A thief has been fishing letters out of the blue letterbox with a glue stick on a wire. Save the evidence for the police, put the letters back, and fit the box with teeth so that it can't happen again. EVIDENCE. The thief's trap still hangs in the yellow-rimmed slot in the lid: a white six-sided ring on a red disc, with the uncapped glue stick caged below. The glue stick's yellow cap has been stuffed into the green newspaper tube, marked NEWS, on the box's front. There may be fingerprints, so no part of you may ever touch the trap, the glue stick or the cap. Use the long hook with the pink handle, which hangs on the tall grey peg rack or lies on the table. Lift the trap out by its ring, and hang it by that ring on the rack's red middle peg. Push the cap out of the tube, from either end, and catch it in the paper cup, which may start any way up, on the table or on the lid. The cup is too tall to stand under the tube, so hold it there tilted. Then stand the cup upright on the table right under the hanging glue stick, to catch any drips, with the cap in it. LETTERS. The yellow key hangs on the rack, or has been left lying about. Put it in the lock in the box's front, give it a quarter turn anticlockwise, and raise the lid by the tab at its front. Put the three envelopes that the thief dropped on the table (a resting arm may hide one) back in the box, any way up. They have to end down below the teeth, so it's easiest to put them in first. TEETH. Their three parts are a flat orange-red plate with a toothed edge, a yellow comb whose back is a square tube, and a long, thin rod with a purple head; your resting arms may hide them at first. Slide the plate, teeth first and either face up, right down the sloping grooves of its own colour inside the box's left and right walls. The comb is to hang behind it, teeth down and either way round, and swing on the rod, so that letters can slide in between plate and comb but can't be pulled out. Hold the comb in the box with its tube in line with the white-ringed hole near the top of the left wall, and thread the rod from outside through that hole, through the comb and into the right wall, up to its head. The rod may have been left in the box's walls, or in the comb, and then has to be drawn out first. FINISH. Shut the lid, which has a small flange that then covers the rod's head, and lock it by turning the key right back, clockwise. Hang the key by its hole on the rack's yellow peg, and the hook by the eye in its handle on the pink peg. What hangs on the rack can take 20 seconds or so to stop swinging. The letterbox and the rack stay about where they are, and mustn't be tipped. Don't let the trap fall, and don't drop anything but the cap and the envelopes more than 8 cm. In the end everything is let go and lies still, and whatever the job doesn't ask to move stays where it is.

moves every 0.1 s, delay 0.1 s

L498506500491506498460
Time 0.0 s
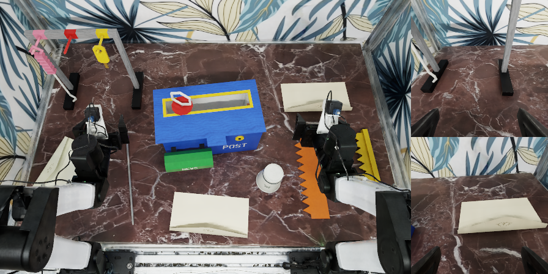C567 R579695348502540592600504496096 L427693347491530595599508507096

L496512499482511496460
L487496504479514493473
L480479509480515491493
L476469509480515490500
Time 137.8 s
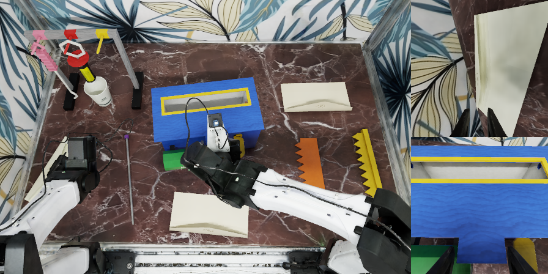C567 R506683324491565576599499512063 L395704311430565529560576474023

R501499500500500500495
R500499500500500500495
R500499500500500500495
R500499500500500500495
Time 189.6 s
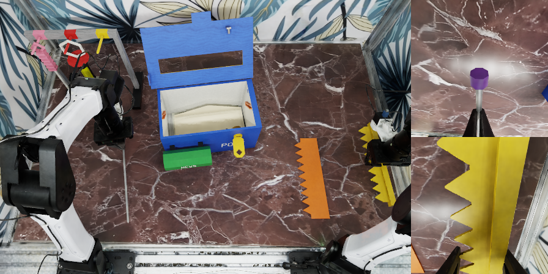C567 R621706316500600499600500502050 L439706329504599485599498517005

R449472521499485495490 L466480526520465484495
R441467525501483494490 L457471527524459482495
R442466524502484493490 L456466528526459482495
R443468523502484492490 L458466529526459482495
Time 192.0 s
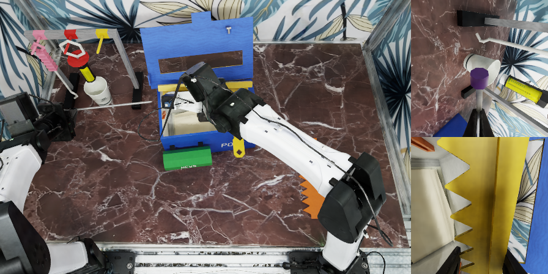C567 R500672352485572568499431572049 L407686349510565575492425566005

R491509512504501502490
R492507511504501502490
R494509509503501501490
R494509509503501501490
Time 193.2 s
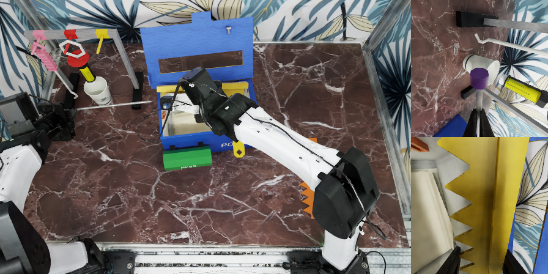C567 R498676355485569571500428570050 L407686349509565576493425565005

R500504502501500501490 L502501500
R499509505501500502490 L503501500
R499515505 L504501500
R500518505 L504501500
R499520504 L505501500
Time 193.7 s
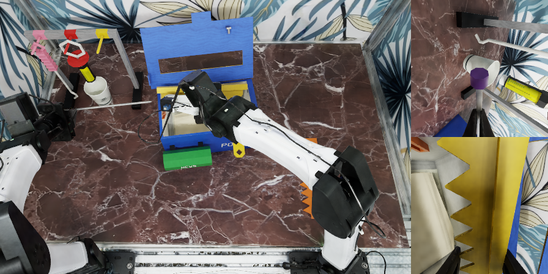C567 R498678356484568571501428569050 L406686349509565575493425566005

R500521504500499501490 L505501500
R501515503 L505500501500499500495
R504509503499499501490 L505499501
R505503504 L506498502
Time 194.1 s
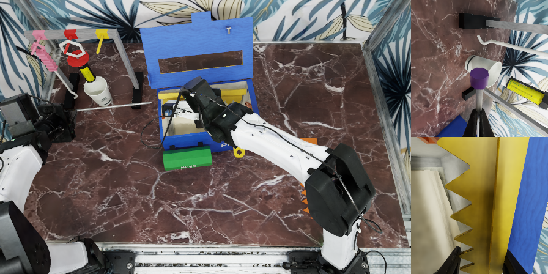C567 R498685356485569571500428570050 L406687349508566575493425566005

R507501505499499501490 L506498502
R504503502500499498490 L506497502
R502505499500499496490 L506496502
R502506498500499495490 L506496502
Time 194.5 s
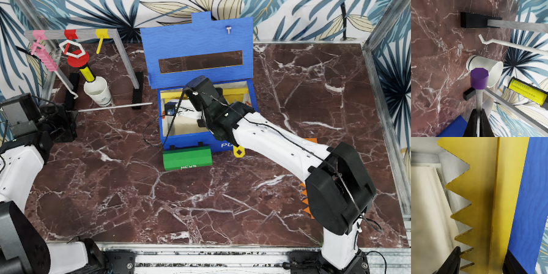C567 R499685357484569571499428569050 L407687348508566574493426567005

R504508500500500494490 L507495503
R505509501500501493490 L507495503
R505510501500501492490 L507495503
R505509501500501492490 L506495503
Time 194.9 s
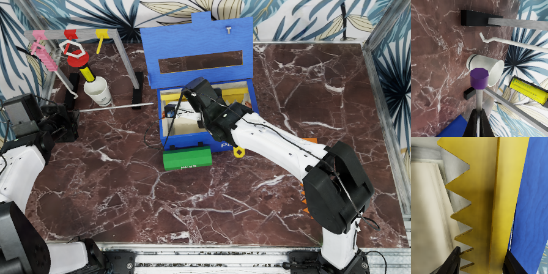C567 R500687357487569571495428569050 L408687348508567574493426567005

R504506501500502493490 L506495503
R501502500500501495490 L507495503
R498499500 L507495503
R498497500 L506495502
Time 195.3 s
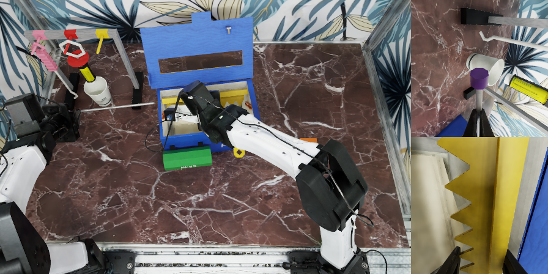C567 R500690357491569571492428569050 L409688349508567574493426567005

R499496500 L505495502
R499496499 L504495502
R499496499 L504495503
R499496499 L504495503
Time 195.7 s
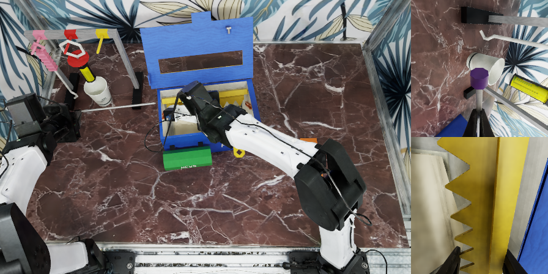C567 R500690357492569572491428569050 L409687348508567574493426567005

R499496499 L503495503
R499496500 L501496502
L500498501
hold
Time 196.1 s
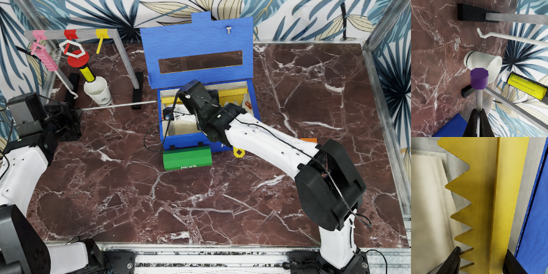C567 R499689357492569572491428569050 L410686349508565575492425566005

hold
hold
hold
hold
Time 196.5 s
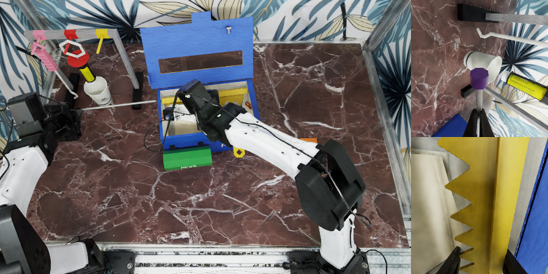C567 R500689357492570571491428569050 L410686349508565575492425566005

hold
L503500501
L506499501500499501495
L508499502
L508499501
L506501501
L509503501
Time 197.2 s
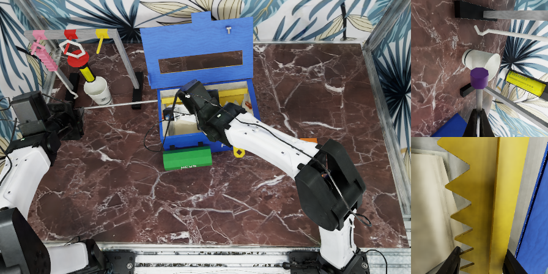C567 R500689357492570571491429569050 L412685350506565576493425565005

L511503501
L511503501
L514503501
L511502501
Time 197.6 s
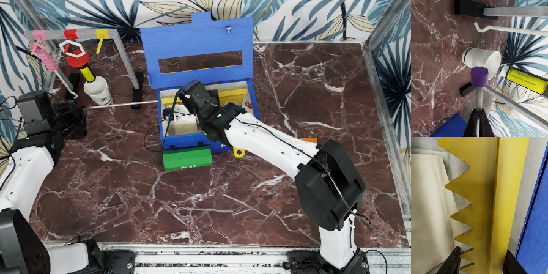C567 R500689357492570571491429569050 L414686350505565575493425566005

L508502500
L509502500
L510502500
L510502501
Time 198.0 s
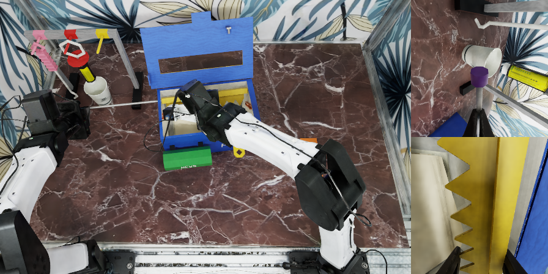C567 R500689357492570571491428569050 L415686350505566575493425566005

L512502501
L511502501
L511502501500502498495
L509502500
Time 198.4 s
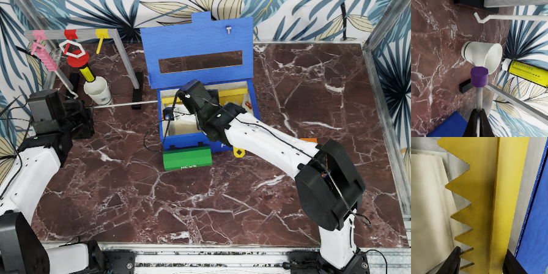C567 R500689357492570571491428569050 L418686350505566575493425566005

L506502500
L505502499
L505502499
L504502500
L504502500
L504501499
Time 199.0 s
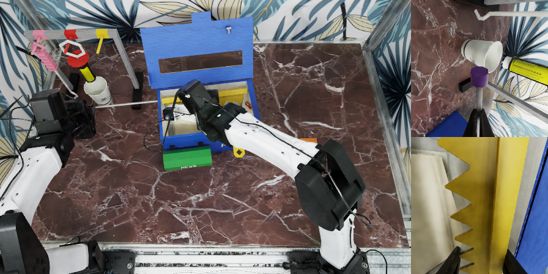C567 R500689357492570571491428569050 L419686351505565575493425566005

L504501499
L504501500
L503501500
L503500500
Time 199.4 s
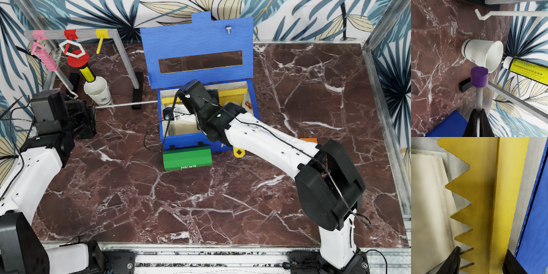C567 R500689357492570571491428569050 L419686350505565575493425566005

L503500500
L503501500
L503500500
L503500500
L503500500
L502500500
L502501500
hold
L511500501500498499495
L521500503499495499495
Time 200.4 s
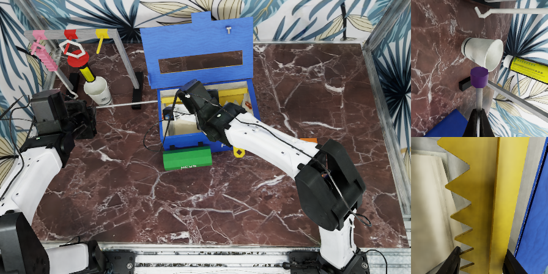C567 R499689357492570571491428569050 L420686351507565576493425566005

L532500505500494500495
L532500506500492501495
L528500506500491503495
L525501507499491504495
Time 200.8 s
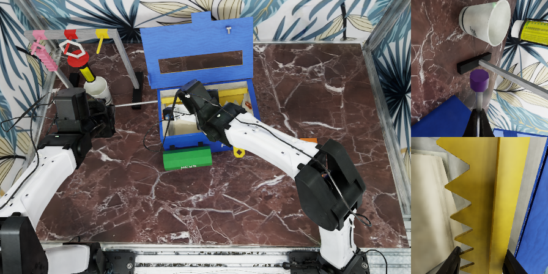C567 R500689357492570571491428569049 L435686351512565575492425566005

L526501509499491504495
L529502510499492504495
L530502509500493505495
R498499499 L529502509500495505495
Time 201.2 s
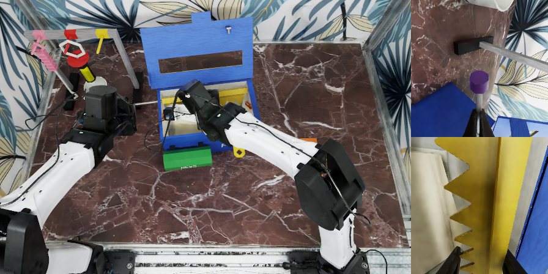C567 R500689357493570571491428569049 L449686353513565575491425566005

R498499499 L515501507500495505495
L502501505499495505495
L491501503499494506495
L490501503499494506495
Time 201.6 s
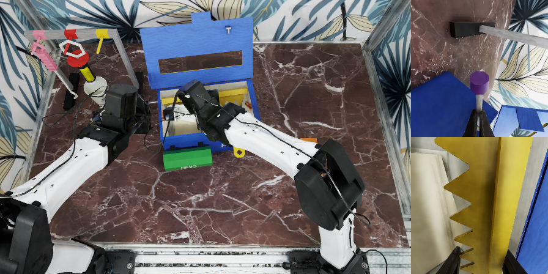C567 R500689357493570571491429569049 L457686354513565575492425566005

L490501503500495506527
L490501503500495505527
L490502503500495505520
L487502504500494505500
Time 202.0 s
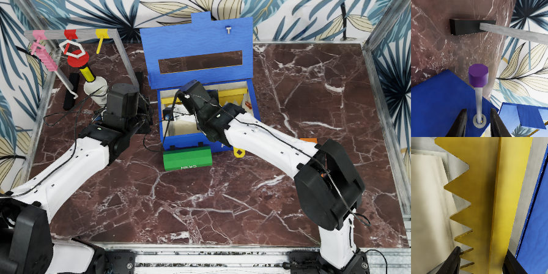C567 R499689357492570571491428569049 L458686354514565575492426566030

L488502503500495504500
L490501502500496503500
L497500501501500501500
L504499501501503499500
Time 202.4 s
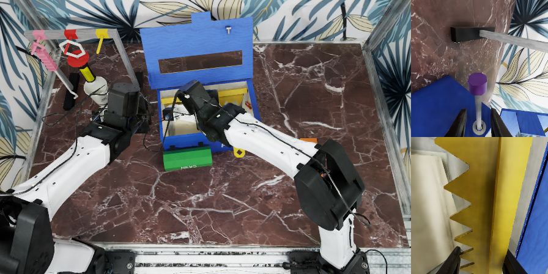C567 R499689357492570571491428569049 L456686354509566575493426566031

L500498499502510495500
L493497497502517491500
L482497494503520487500
L478494490504521485500
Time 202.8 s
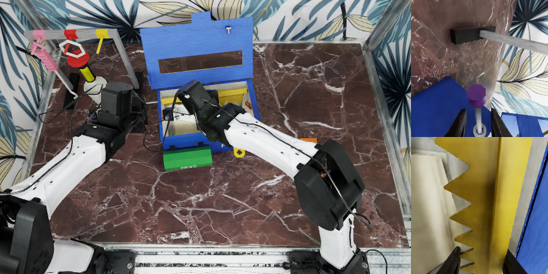C567 R499689357492570571491428569049 L453687355515566573494427568031

L476491491505517486500
L475491494506513488500
L488491495506511492500
L501492495505510494500
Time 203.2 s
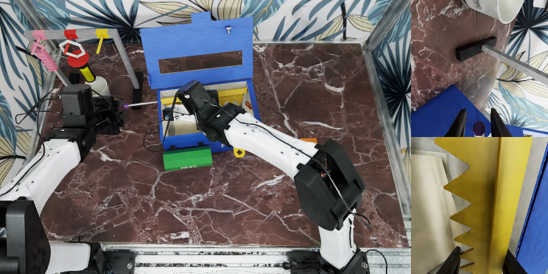C567 R499689357492570571491428569049 L439688354526564572491427568031

L511492495505509496500
L510493496504507496500
L509493496504505497500
L508494497504505497500
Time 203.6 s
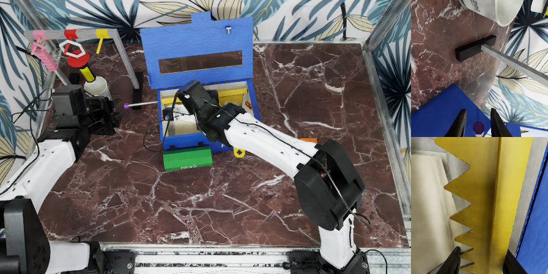C567 R499689357492570571491428569049 L439688353531563571492427568031

L507494497503504498500
L504493499503502499500
L502495500
hold
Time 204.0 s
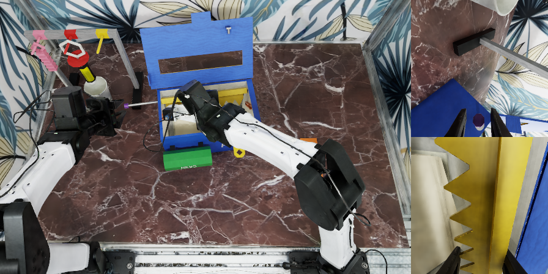C567 R499689357492570571491428569049 L441686353535560572493425566031

hold
L499502500
L499502500
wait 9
L504502500
L508502501499499500500
L507502501
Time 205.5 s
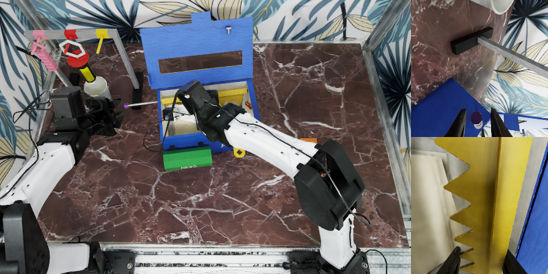C567 R499689357492570571491428569049 L441686353535560572493425565031

L504501501
hold
hold
hold
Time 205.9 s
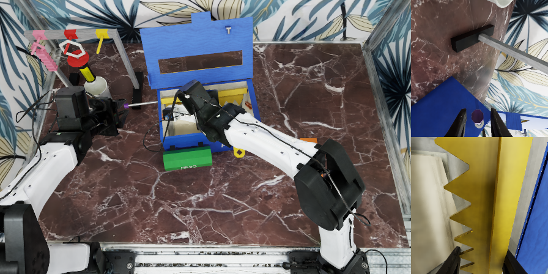C567 R499689357492570571491428569049 L443686353535560572493425566031

hold
hold
hold
L500501501500499500468
L501501501500500500468
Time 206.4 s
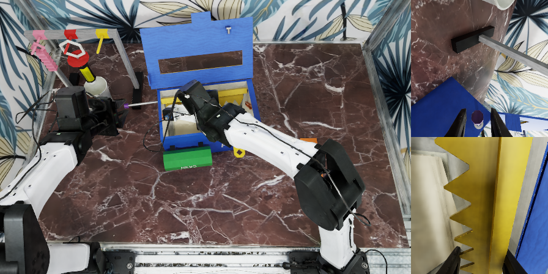C567 R499689357492570571491428569049 L442686353534560572492425566022

L501501501500500500487
L501500501501500501488
L500500501501500501488
hold
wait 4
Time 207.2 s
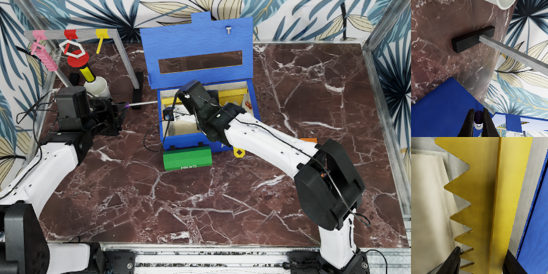C567 R500690357492570571491429570049 L443686353534560572492425566013

hold
hold
hold
R500500500 L506500504500498500490
R501500499500501500490 L512500507500496500490
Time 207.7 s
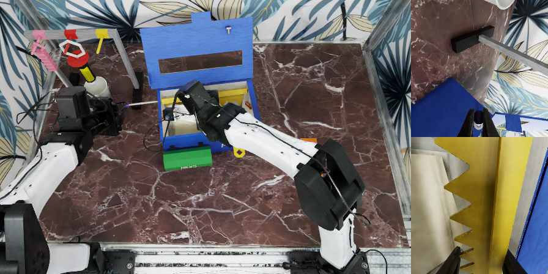C567 R500689357492570571491429569049 L443686353534560573492425566013

R500500499 L524500508500496500490
R500501499500501499490 L530499509500496500490
L533498507499498499490
R498500499 L535498506499501499490
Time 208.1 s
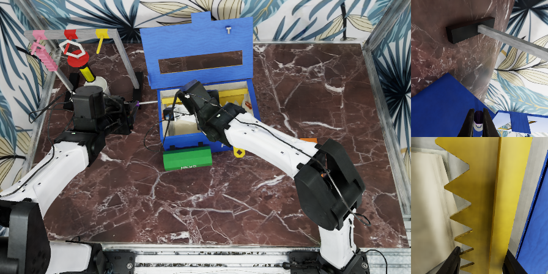C567 R500689357493570571491429569049 L451687354532560574492424565013

L524499504
L514499502
L505499501
L503498501
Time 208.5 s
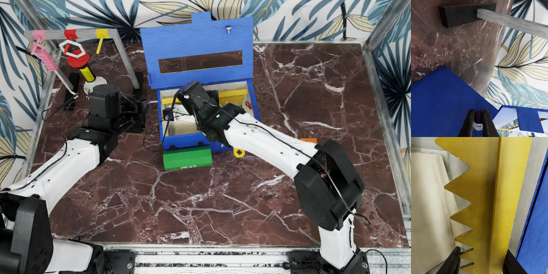C567 R500689357494570571491429569049 L457687355532559574492424564013

L503499501
R498502501 L503499501
R498501501 L503498501
R498501501 L503499500
